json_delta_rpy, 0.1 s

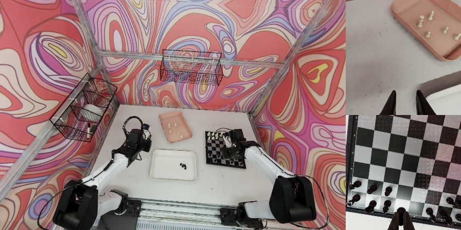R 304 -261 88, 31 4 -95, 12 -99 0, 7. L 336 218 134, 73 -19 -66, -25 -97 0, 22. Camera -93 53 882, 65 3 -76, 7 -100 3

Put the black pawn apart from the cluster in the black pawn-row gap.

{"right": {"position": {"x": 0.4, "y": 0.0, "z": 0.3}, "grip": 0.03}}
